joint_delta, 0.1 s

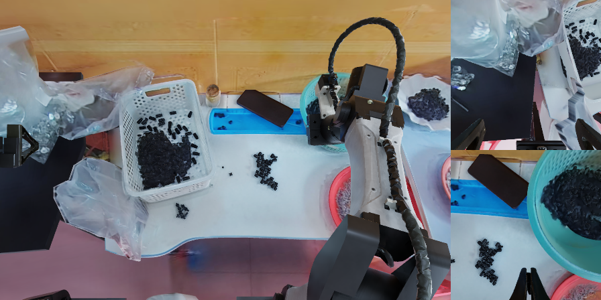R joints -18 96 78 -47 -13 -19, 389 -317 142, 46 9 -88, 8 -100 -5, 6. L joints 12 77 98 -84 5 12, 273 272 297, 45 0 -89, -2 -100 -1, 93. Camera 40 -101 728, 46 0 -89, -1 -100 0

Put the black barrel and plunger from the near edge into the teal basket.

R483575598459523508494
